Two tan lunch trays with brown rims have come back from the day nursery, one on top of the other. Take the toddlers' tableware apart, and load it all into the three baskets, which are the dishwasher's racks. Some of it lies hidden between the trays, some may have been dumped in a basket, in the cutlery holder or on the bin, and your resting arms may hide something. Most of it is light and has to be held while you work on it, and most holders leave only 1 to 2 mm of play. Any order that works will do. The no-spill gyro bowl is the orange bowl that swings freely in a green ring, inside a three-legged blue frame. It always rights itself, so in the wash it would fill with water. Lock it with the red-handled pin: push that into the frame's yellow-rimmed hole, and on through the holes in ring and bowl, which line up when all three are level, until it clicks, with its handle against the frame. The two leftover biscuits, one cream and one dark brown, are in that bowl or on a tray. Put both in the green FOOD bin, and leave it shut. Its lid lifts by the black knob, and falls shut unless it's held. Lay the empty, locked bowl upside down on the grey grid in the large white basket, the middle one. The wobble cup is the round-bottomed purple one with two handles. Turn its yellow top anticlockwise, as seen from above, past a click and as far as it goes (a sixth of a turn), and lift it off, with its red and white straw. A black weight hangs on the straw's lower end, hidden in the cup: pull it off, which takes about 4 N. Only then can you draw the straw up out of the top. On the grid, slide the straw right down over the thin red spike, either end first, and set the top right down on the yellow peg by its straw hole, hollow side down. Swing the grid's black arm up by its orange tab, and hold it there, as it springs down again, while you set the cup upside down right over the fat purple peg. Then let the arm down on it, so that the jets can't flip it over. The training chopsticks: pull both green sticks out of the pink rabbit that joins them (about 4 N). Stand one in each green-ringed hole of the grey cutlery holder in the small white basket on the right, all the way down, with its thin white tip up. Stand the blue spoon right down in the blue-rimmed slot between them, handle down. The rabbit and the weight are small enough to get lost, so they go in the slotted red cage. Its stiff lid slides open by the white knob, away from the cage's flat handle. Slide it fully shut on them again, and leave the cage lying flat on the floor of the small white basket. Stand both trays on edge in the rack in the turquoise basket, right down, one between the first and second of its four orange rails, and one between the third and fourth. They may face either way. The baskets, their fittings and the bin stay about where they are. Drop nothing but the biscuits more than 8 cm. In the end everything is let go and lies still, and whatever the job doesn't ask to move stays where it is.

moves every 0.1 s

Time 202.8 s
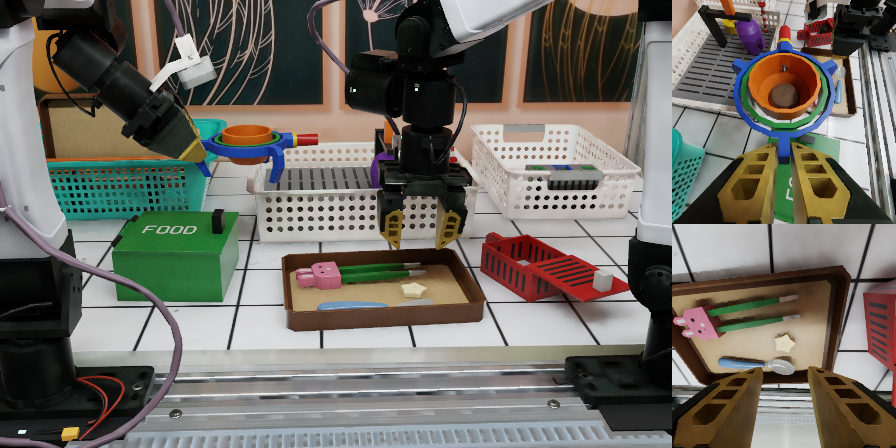C520 R524580445497600499600503503043 L458557465570570515521500402009

R500498499500499497500
R501500498
R502501498
hold
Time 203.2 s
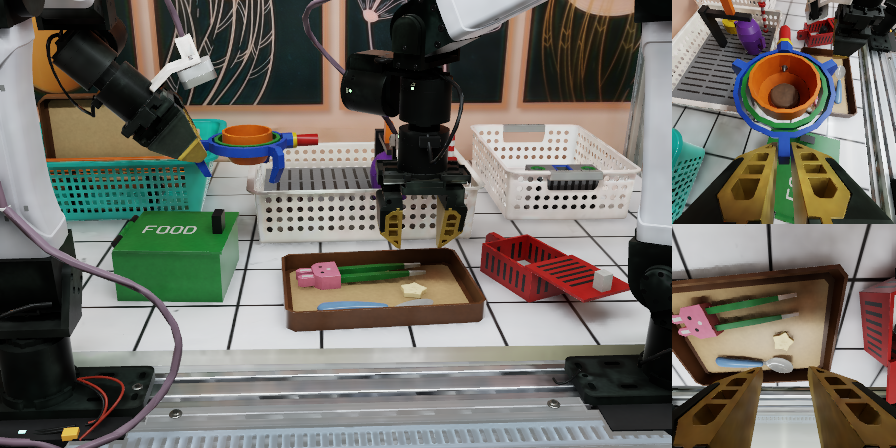C520 R524580444500600499600500503043 L458557465570570515521500402009

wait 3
R497506501500498500500
R496512502501497501500
R496517502501495501500
R495520502501494502500
